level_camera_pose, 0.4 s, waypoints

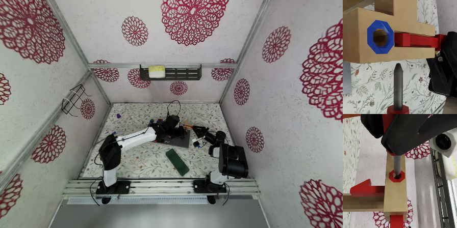R 163 705 453, -77 0 64, 0 -100 0, 14. L 94 707 407, 72 66 23, 69 -70 -17, 13. Camera 887, 0 77 64, 100 0 0
R541676363423500564500400500014 L523677352572566523569430483013

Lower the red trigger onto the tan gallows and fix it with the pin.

R541676363423500564500400500000 L523677353572565524569430483000
